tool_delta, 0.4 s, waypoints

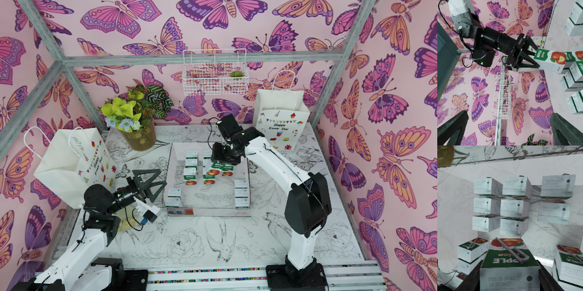R -4 725 511, -37 88 31, 93 37 7, 50. L -195 651 382, 86 -6 51, -1 99 13, 92. Camera 919, -1 78 62, 100 1 0

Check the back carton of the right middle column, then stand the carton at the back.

R500548521451508492489 L502530498492500484500
